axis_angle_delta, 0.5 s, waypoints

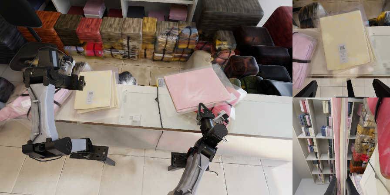R 251 -309 223, 99 15 -6, -5 -6 -100, 14. L 274 338 317, 47 2 -88, 1 -100 -1, 92. Camera -111 -38 937, 48 3 -88, 8 -100 1

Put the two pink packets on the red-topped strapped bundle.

right position: -3.4 -10.2 -3.2; rotation: 0.16 0.42 -0.89 16.4; gripper: 0.8
